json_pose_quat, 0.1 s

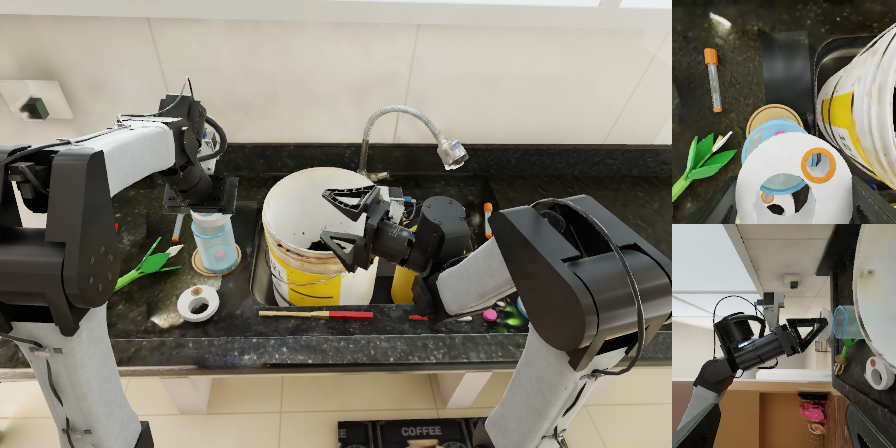R 352 -20 237, 50 87 1, 0 2 -100, 91. L 450 195 166, 42 -6 -90, -7 -100 4, 76. Camera -120 6 702, 70 -6 -71, -4 -100 4
{"right": {"position": [0.352, -0.020, 0.237], "rotation": [0.689, -0.678, 0.185, -0.180], "gripper": 0.091}, "left": {"position": [0.450, 0.195, 0.166], "rotation": [0.026, 0.975, -0.029, 0.217], "gripper": 0.076}}

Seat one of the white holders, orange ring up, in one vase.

{"right": {"gripper": 0.092}, "left": {"position": [0.451, 0.204, 0.152], "rotation": [0.006, 0.979, -0.028, 0.204], "gripper": 0.069}}
